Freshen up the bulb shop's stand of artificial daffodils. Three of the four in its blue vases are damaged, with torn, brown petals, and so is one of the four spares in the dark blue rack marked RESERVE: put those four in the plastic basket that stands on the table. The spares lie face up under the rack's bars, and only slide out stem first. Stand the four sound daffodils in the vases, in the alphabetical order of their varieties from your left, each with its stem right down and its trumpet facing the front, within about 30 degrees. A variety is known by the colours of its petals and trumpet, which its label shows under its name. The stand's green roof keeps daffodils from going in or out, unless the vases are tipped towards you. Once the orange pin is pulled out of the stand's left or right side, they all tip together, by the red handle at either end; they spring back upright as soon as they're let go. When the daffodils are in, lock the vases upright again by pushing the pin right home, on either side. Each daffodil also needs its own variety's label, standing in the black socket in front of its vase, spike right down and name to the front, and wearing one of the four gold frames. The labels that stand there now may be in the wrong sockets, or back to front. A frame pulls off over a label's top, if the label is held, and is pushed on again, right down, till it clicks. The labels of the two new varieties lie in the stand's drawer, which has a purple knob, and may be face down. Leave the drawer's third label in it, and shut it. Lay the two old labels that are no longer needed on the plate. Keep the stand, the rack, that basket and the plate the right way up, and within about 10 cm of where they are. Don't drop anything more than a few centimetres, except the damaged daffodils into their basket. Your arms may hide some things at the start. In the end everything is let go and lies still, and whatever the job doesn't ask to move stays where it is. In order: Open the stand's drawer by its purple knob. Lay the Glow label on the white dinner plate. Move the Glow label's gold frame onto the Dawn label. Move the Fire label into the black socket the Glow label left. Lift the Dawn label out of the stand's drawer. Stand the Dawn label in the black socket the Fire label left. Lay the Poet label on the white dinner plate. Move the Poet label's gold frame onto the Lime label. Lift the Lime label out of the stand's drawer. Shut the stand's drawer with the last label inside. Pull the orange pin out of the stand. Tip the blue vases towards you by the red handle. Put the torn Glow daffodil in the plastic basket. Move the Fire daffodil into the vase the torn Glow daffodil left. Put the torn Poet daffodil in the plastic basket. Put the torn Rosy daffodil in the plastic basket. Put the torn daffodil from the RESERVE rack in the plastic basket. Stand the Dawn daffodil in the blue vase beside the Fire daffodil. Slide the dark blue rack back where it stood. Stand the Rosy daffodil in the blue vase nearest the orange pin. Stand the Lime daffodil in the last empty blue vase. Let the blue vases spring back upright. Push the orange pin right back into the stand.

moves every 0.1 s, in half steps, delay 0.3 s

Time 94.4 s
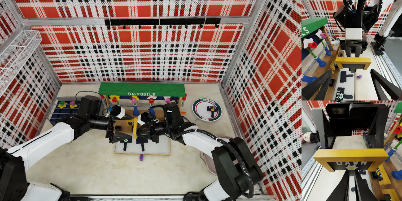C550 R484673351407538505508505600013 L476660354594535505506498400092

R502548560488594468490 L361522538496436503500
R515536562493598473490 L359524539498430502500
R521526561499600480490 L356522535500428502500
R529510560506604487490 L353524528502426502500
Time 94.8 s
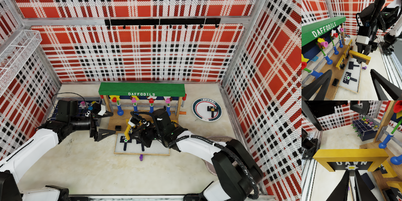C550 R480680354421555529539508592013 L456662359589535530532498405092

R530498558513606492490 L352524522502424502500
R529482552520606501490 L351526510502422500500
R529470548527606505490 L350528504504420499500
R521462541535602512490 L395516502504444499500
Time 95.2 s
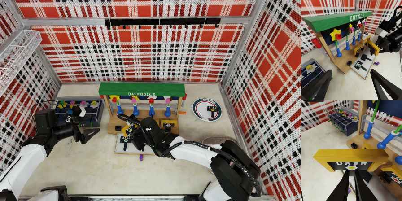C550 R480683357445561557574503568013 L432667362570536561566498425092

R512454534542600517490 L442502506504468499500
R476466537544590521490 L475490510504488501500
R442480539547582522490 L487492508502492502500
R420514544538562518490 L489494506502494502500
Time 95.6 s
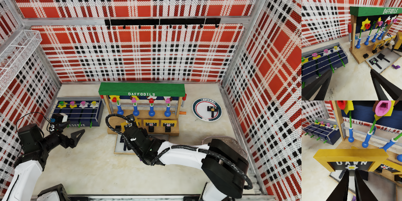C550 R478679361473551582595499532013 L415671361548535580586498450092

R415540545529546513490 L490496504
R444546552519532507490 L490496504
R466542561515524504490 L496496503
R493532562512518500490 L496498501
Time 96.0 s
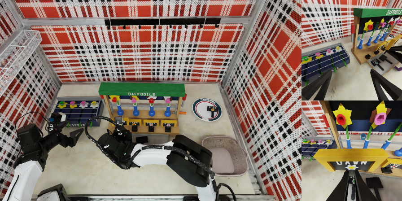C550 R463682366494536593600504505013 L414671362546535581587498451092

R505528566510516498490
R513528551507514495490
R507534531505510491490
R502526514505506491490
